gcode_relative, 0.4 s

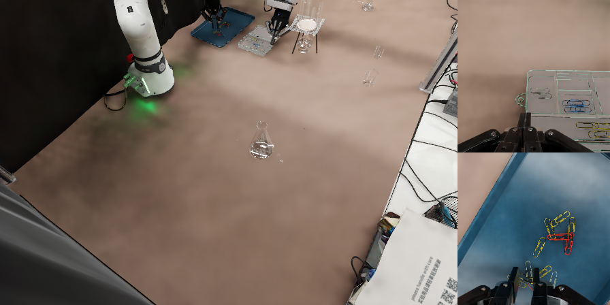R -17 -62 37, 1 0 -100, 87 49 1, 21. L 299 -40 27, 0 -64 -77, -100 0 0, 2. Camera 845 -1142 900, -36 44 -82, 83 55 -7

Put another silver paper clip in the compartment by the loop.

T1 G91 G1 X0.3 Y-0.2 Z-0.9 A0.0 B0.0 C0.0 S20.4
T2 G91 G1 X0.0 Y0.0 Z0.0 A0.0 B0.0 C0.0 S0.0
